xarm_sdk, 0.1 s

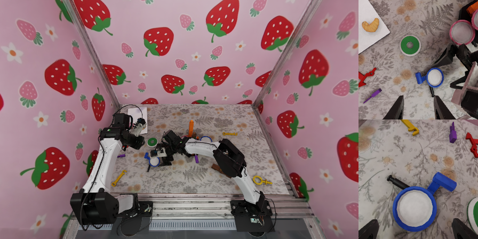R 258 194 51, -11 72 -68, 93 31 18, 91. L 285 276 203, 39 -22 -89, -45 -89 3, 39. Camera -118 62 886, 63 0 -78, -1 -100 -1
right.set_servo_cartesian([257.7, 194.4, 50.8, 165.2, -44.9, 119.0])
right.set_gripper_position(813)
left.set_servo_cartesian([285.3, 276.3, 203.4, 178.3, -26.9, -25.7])
left.set_gripper_position(350)

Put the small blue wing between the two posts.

right.set_servo_cartesian([257.9, 194.9, 39.9, 167.6, -45.2, 116.9])
right.set_gripper_position(818)
left.set_servo_cartesian([285.3, 276.3, 203.4, 178.2, -27.0, -25.7])
left.set_gripper_position(351)
